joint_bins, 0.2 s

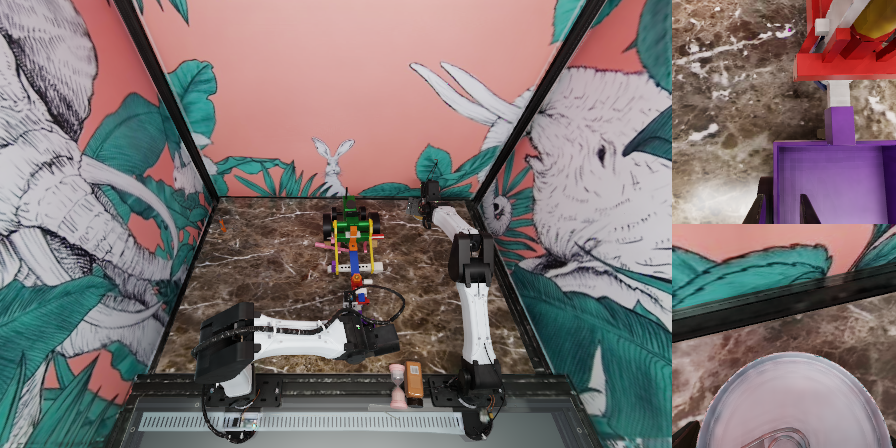R joints 3 147 124 -23 13 13, 656 -308 42, 68 -18 -71, -27 -96 -1, 90. L joints -79 95 64 -52 -31 -78, 143 21 85, 52 1 -86, 2 -100 0, 18. Camera -118 71 880, 63 -2 -77, 0 -100 2

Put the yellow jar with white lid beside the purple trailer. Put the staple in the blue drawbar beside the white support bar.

128 127 127 129 128 128 254 131 107 115 123 128 132 50
